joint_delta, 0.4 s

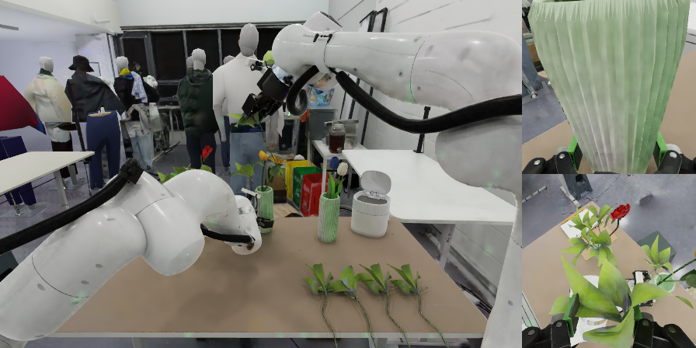R joints 49 2 -18 -85 23 124 -23, 569 11 470, 35 58 -73, 78 -62 -12, 56. L joints -64 51 42 -87 -153 154 128, 743 -30 47, 75 -57 -35, -61 -80 0, 73. Camera -304 -32 606, 94 1 -33, 1 -100 -1

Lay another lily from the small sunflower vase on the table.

R510460515465418423605460 L500500500500500500500460
